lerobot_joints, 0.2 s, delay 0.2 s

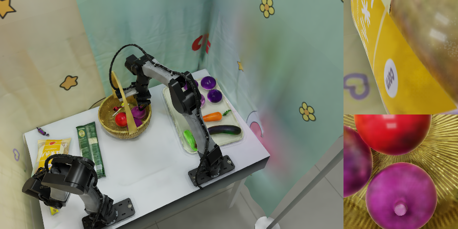R joints 17 125 111 -72 -14 -69, 411 -60 110, 1 25 -97, 100 -5 -1, 80. L joints 54 90 16 36 37 112, 265 421 48, 86 16 -48, -47 -13 -87, 60. Camera -417 143 1164, 54 -24 -81, -42 -91 -1
{"right_j1.pos": 17.4, "right_j2.pos": 124.8, "right_j3.pos": 111.2, "right_j4.pos": -71.7, "right_j5.pos": -13.8, "right_j6.pos": -68.9, "right_grip.pos": 86, "left_j1.pos": 53.7, "left_j2.pos": 89.8, "left_j3.pos": 16.1, "left_j4.pos": 36.3, "left_j5.pos": 36.9, "left_j6.pos": 112.1, "left_grip.pos": 65}

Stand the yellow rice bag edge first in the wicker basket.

{"right_j1.pos": 8.9, "right_j2.pos": 107.9, "right_j3.pos": 91.2, "right_j4.pos": -56.1, "right_j5.pos": -28.1, "right_j6.pos": -65.5, "right_grip.pos": 85, "left_j1.pos": 49.7, "left_j2.pos": 97.9, "left_j3.pos": 17.3, "left_j4.pos": 48.6, "left_j5.pos": 33.5, "left_j6.pos": 109.1, "left_grip.pos": 65}
